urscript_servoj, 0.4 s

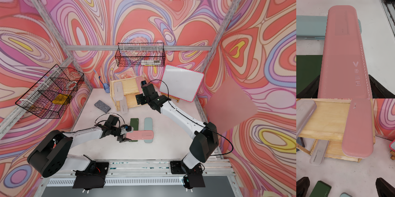R joints 37 97 87 -28 10 10, 410 -30 259, 73 33 -60, 39 -92 -3, 92. L joints -27 86 32 -9 44 51, 201 72 50, -2 -77 -64, -100 0 3, 69. Camera -50 -58 795, 63 -1 -77, -1 -100 0
servoj([0.6493, 1.6918, 1.5175, -0.4846, 0.1742, 0.1779]) # right
rq_move(3) # right
servoj([-0.4661, 1.4969, 0.5586, -0.1515, 0.7646, 0.8952]) # left
rq_move(66) # left

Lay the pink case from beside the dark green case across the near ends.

servoj([0.6635, 1.7298, 1.5589, -0.5217, 0.3109, 0.2721]) # right
rq_move(0) # right
servoj([-0.4662, 1.4979, 0.5586, -0.1489, 0.7646, 0.8952]) # left
rq_move(179) # left
